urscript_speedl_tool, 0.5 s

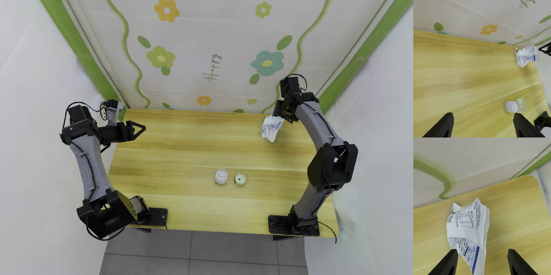R 354 790 549, 25 87 42, 93 -9 -36, 57. L -257 689 407, 61 58 54, 78 -58 -25, 67. Camera 946, 0 88 48, 100 0 0

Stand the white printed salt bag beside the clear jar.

speedl(in_tool([-0.044, -0.015, 0.088, -0.04, 0.00, 0.08]), a=5) # right
rq_move(97) # right
speedl(in_tool([0.000, 0.000, 0.000, 0.00, 0.00, 0.00]), a=5) # left
rq_move(66) # left
